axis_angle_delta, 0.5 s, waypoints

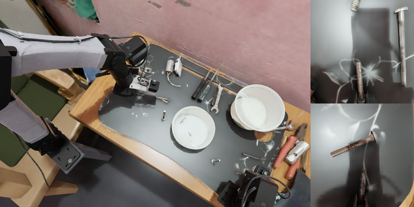R 270 -254 17, 34 -14 -93, 2 -99 16, 12. L 318 229 15, 7 -14 -99, -89 -45 1, 13. Camera 165 -11 619, 27 22 -94, 64 -77 0

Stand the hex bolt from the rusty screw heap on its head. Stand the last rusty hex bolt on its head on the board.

right position: 0.1 0.1 0.1; rotation: 1.00 -0.07 0.00 0.3; gripper: 2.7
left position: 0.0 0.0 0.0; rotation: 0.50 0.57 -0.65 0.1; gripper: 2.8
